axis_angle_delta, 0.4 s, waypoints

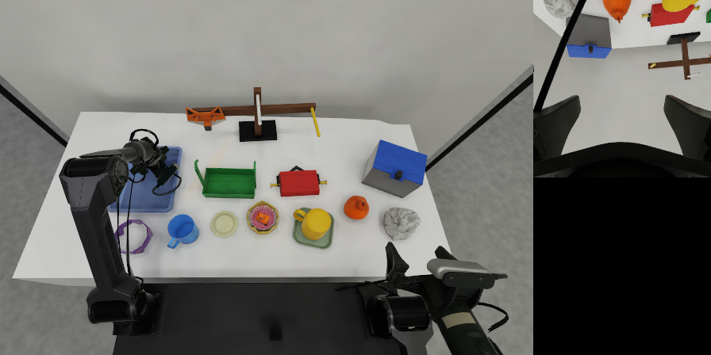R 109 -310 323, 89 -1 -45, 4 100 7, 99. L 468 420 29, 34 36 -87, 72 -69 -1, 51. Camera -4 5 859, 46 -1 -89, 2 -100 2

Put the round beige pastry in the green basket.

right position: 0.0 0.0 0.0
left position: 0.1 -0.1 3.6; rotation: -0.47 -0.80 -0.38 0.1; gripper: 4.5
